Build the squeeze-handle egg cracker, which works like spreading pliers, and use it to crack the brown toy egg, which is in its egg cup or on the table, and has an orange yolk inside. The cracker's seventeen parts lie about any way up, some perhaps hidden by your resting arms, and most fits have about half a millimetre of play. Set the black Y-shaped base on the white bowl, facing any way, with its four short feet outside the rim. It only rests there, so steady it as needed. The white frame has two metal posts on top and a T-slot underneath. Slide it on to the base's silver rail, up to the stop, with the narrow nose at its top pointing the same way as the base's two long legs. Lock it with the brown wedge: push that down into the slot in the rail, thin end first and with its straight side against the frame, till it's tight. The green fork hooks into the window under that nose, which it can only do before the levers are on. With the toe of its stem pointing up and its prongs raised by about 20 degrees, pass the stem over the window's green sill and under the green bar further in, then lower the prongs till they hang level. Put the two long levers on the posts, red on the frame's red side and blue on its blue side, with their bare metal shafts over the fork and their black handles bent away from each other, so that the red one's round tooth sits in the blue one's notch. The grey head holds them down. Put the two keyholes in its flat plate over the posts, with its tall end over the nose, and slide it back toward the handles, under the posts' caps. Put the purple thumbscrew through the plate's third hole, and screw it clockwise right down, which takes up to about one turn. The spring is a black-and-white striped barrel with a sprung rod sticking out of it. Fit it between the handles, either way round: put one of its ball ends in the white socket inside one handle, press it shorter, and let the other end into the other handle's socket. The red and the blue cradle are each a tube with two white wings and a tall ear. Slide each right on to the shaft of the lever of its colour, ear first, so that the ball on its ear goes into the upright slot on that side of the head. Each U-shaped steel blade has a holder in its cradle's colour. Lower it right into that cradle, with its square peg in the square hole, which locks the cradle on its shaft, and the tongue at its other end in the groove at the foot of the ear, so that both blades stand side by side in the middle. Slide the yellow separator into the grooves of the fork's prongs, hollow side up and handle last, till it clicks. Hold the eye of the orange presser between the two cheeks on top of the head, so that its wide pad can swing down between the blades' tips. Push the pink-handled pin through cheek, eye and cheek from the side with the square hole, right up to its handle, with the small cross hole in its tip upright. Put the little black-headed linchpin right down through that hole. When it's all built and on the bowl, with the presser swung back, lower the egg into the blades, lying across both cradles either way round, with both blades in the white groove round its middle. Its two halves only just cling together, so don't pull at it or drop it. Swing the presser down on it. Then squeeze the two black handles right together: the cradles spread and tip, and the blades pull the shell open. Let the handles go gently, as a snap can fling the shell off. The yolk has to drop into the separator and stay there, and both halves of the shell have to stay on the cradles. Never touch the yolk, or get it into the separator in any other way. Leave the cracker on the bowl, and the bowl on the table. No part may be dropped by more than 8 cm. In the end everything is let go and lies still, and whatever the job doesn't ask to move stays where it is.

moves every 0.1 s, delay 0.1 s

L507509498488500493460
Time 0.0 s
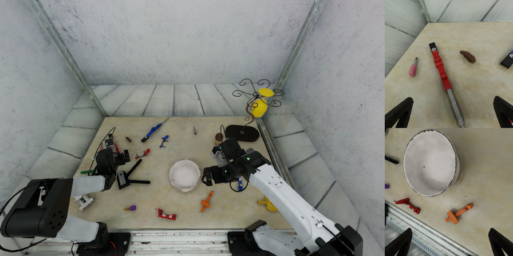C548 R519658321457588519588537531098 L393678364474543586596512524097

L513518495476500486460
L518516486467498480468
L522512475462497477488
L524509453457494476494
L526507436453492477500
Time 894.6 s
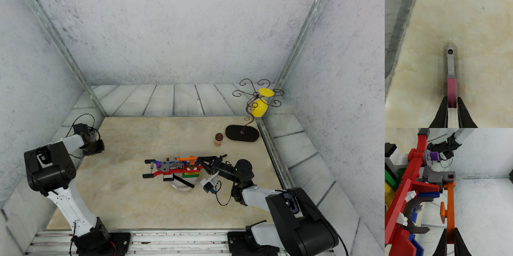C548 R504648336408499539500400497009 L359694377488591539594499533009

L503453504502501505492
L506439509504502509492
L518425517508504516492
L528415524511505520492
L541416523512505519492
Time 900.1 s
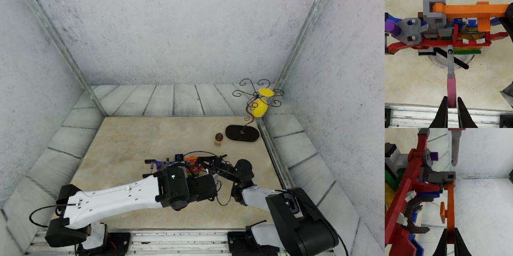C548 R504648336408499539500400497009 L486645306499587550600499504009

L491500500499500503492
L493499500
L496498499
L497498499
L498497499
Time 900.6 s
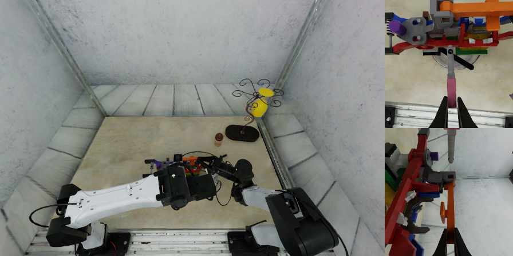C548 R504648336408499539500400497009 L484646306496587549600502505009

L498497499
L498497499
L498497504
L497497507499502499492
L496497509
L498497509499503498492
L500495508500503497492
L502493508500503497492
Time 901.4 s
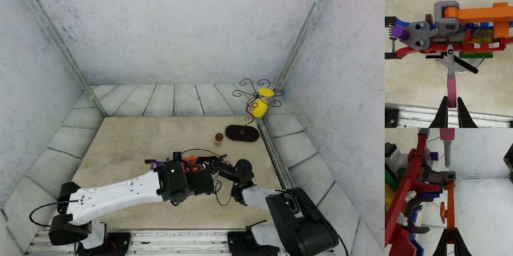C548 R504648336408499539500400497009 L483647310494588548600504505009

L502493508501502497492
L503493505501502497492
L504493503501502496492
L504493501501502496492
L504493501501501496492
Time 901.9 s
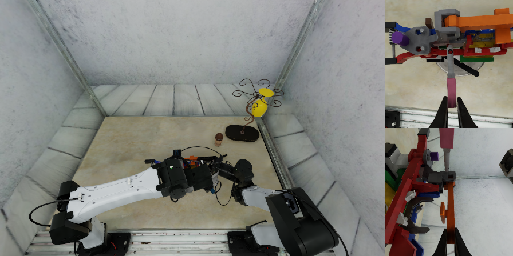C548 R504648336408499539500400497009 L482647312494588547600505504009

L503493501501501496492
L503493500501501496492
L503493500501501496492
L503493500501501496492
L502493500501501497492
L502493500501501497492
L502493500501501497492
L502493500501501497492
L502493500501501497492
L502493500501501497492
L502494500501500497492
L502496501
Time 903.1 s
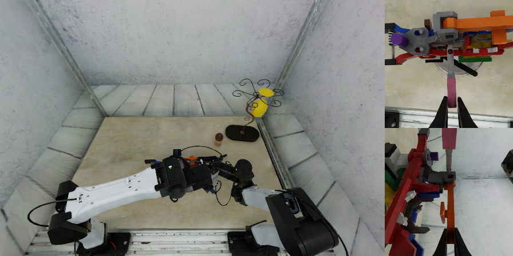C548 R504648336408499539500400497009 L482646312496588548600503503009

L502498501
L503499500
L502499500
L502499500
L502499501
L502499501
L502499500
L502499500
L502499500
L501500503
L500500506
L500500506
L500501505
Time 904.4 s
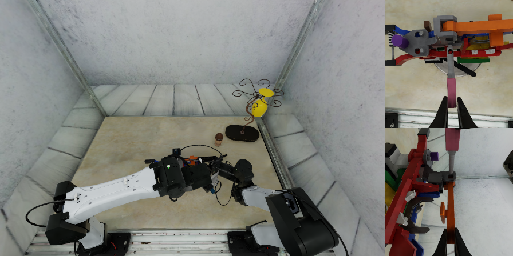C548 R504648336408499539500400497009 L482646313497588548600502503009

L500501502
hold
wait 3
L499501501
L499501502
L499501501
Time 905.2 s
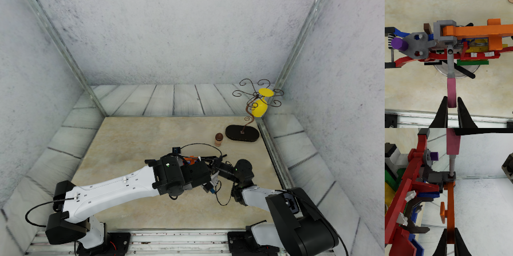C548 R504648336408499539500400497009 L483646313497587548600501503009

hold
hold
hold
hold
L500501501499500501492
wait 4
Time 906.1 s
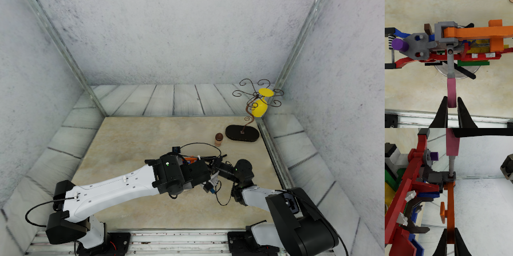C548 R504648336408499539500400497009 L482646314497588548600502503009

hold
hold
L501501501
L500502504
L500503507
L500503509
